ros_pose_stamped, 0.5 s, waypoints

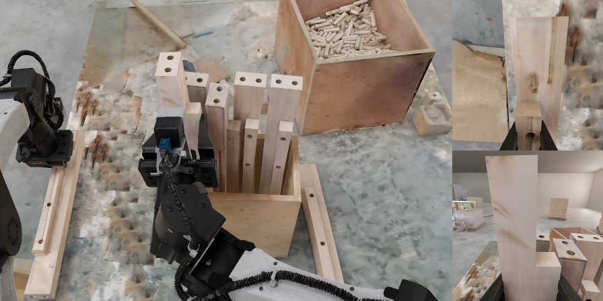R 355 90 371, 99 5 14, 4 -100 6, 48. L 466 398 77, 20 2 -98, 11 -99 1, 19. Camera -71 -8 882, 60 5 -80, 9 -100 0
right_pose: {position: {x: 0.3549, y: 0.0898, z: 0.3705}, orientation: {x: 0.654, y: 0.037, z: 0.756, w: 0.004}}
right_gripper: {position: 0.0482}
left_pose: {position: {x: 0.4656, y: 0.3981, z: 0.0771}, orientation: {x: -0.993, y: -0.055, z: -0.101, w: 0.002}}
left_gripper: {position: 0.0194}

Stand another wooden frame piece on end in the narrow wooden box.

right_pose: {position: {x: 0.3474, y: 0.0764, z: 0.3460}, orientation: {x: 0.644, y: 0.009, z: 0.765, w: -0.008}}
right_gripper: {position: 0.0047}
left_pose: {position: {x: 0.4329, y: 0.3678, z: 0.1763}, orientation: {x: -0.976, y: -0.046, z: -0.211, w: -0.002}}
left_gripper: {position: 0.0000}
